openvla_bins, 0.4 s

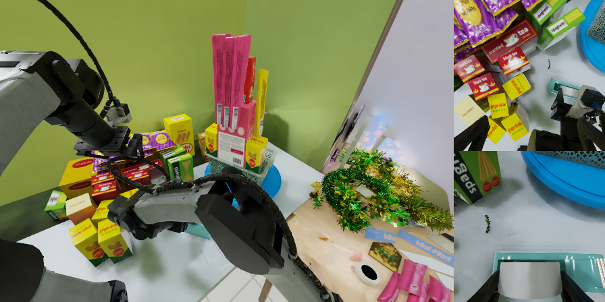R -153 211 559, 23 18 95, 96 13 -26, 61. L -278 13 440, 1 50 87, 100 2 -2, 93. Camera 569, 2 -83 -56

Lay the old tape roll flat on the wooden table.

127 127 127 128 128 129 57 128 128 128 128 128 128 255
